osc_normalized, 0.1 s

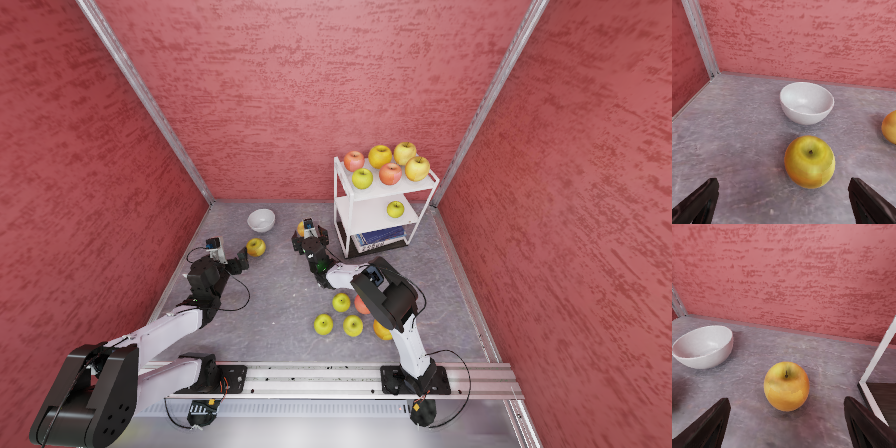R 466 45 133, 94 28 -18, 29 -96 1, 87. L 363 309 141, 95 9 -29, 11 -99 5, 91. Camera -52 -62 799, 64 -1 -77, 0 -100 1

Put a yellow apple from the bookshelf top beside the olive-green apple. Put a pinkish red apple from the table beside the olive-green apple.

[-0.074, -0.037, 0.033, -0.008, 0.010, -0.004, -0.87, -0.039, -0.073, 0.038, -0.001, 0.034, -0.051, -1.00]
